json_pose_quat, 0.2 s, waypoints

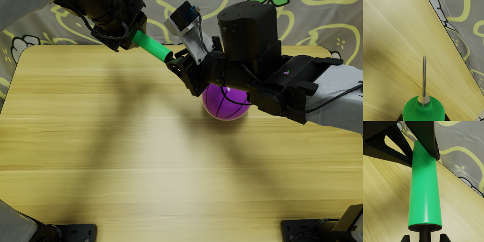R 350 31 184, 54 68 -50, 78 -63 -1, 28. L 415 114 186, 36 -28 -89, 69 -57 46, 30. Camera 56 33 551, 39 -3 -92, -2 -100 3
{"right": {"position": [0.350, 0.031, 0.184], "rotation": [0.218, -0.783, -0.374, -0.447], "gripper": 0.028}, "left": {"position": [0.415, 0.114, 0.186], "rotation": [0.210, 0.879, 0.416, 0.105], "gripper": 0.030}}

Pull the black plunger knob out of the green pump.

{"right": {"position": [0.355, 0.042, 0.182], "rotation": [0.215, -0.786, -0.370, -0.446], "gripper": 0.017}, "left": {"position": [0.414, 0.111, 0.188], "rotation": [0.215, 0.881, 0.410, 0.099], "gripper": 0.017}}
